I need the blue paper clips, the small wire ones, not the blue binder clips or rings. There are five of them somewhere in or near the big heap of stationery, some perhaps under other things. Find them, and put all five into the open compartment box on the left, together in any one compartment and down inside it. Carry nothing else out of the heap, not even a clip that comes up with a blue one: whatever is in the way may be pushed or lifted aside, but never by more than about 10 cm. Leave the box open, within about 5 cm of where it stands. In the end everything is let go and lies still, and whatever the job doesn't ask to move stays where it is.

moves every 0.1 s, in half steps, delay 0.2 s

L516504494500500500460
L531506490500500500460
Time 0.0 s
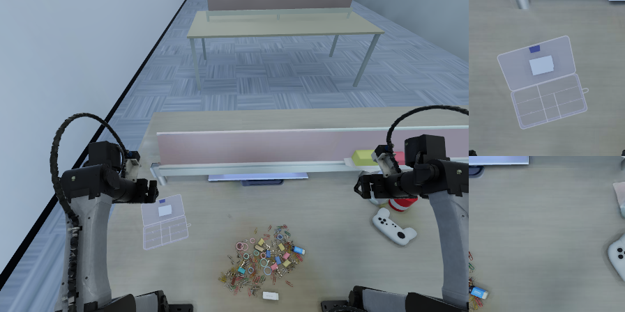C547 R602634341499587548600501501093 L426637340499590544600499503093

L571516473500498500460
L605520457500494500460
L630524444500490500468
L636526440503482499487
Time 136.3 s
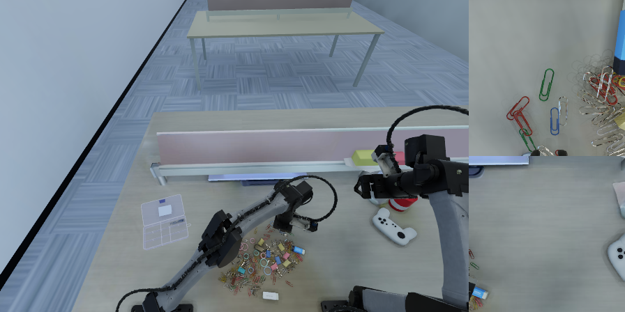C547 R602634341499587548600501500093 L546700338511599500465504407013

L491522500499496506500
L488530501499496508500
L488534501496496509500
L487536501496496509500
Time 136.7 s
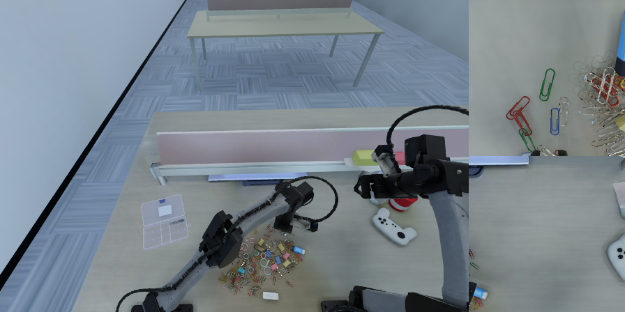C547 R602634341499587548600501500093 L546701338509600501466504406013

L488530501497496507500
L489520504498498505500
L489516504498498505500
L488518503498498505500
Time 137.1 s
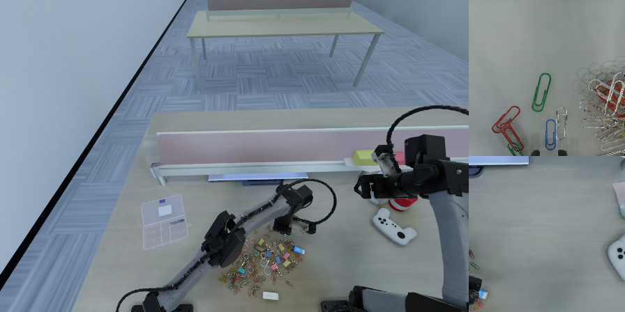C547 R602634341499587548600501500093 L545705337505600499467501406013

L489512504
L492504503
L494502504
L494502504
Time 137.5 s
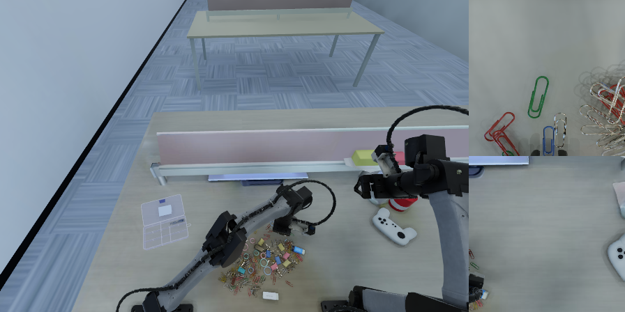C547 R602634341499587548600501500093 L544708337503600498467500406013

L494502504
L494502504
L494502504
L494502504
L494502504
L494502504
L494502504
L494502504
L495502502
L496502500
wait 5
L501496503
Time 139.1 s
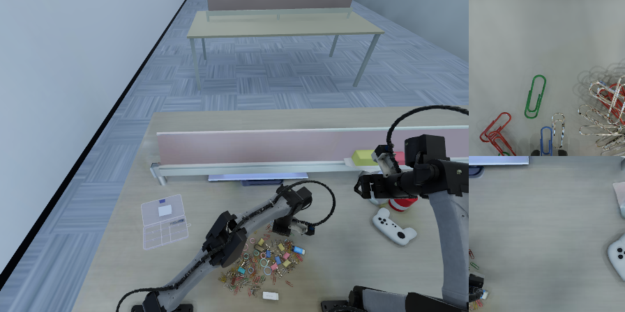C547 R602634341499587548600501500093 L544708337502600498467499406013

L501496503
L501496503
L499496506
L496496509
L496496509
L498496510
L499496508
L499496506
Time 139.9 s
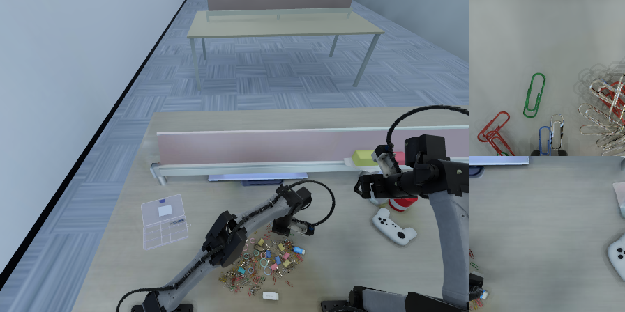C547 R602634341499587548600501500093 L544708337502600498467499405013

L500496504
L500496504
L500496504
L500496504
L499496506
L500496504
L500496504
L500496504
L501496503
L502496505
L500496509502500496500
L501496507
L501496507
L502496505
L502496505
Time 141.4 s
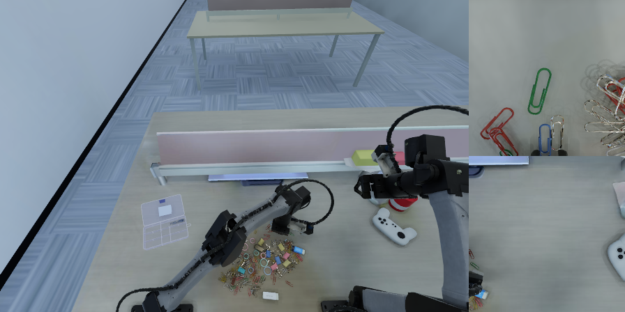C547 R602634341499587548600501500093 L543708338502600498468499405013

L502494505
L502494505
L502496505
L502496505
L502494505
L502494505
L502494505
L502494505
L502496505
L501496503
L501500503500500500500
L500504500
L498510499499500502500
L498510499
